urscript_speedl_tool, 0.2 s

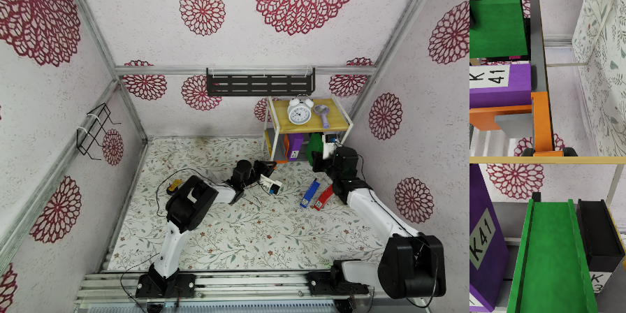R 337 640 549, -9 38 92, 99 0 10, 30. L 168 723 550, 83 9 54, -8 100 -5, 18. Camera 880, 0 77 64, 100 0 0

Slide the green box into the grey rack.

speedl(in_tool([0.003, 0.006, 0.086, -0.12, -0.04, 0.05]), a=5) # right
rq_move(204) # right
speedl(in_tool([0.000, 0.000, 0.000, 0.00, 0.00, 0.00]), a=5) # left
rq_move(247) # left
